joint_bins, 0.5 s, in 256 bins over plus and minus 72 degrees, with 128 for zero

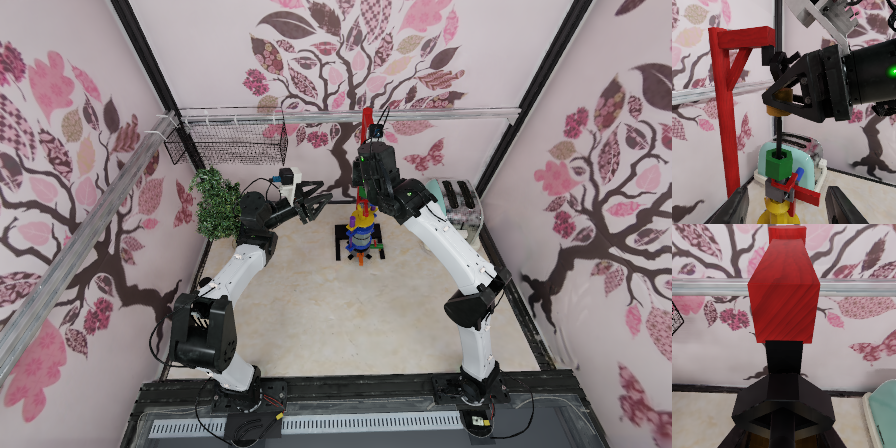R joints 41 118 140 -42 39 13, 474 -39 444, 97 0 -26, -1 -100 -1, 34. L joints -11 91 68 41 53 -15, 406 87 400, 41 -89 18, -91 -42 -1, 48. Camera -127 63 894, 65 -1 -76, -3 -100 -1

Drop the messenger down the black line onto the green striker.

128 128 127 129 128 128 170 128 128 128 128 128 128 141
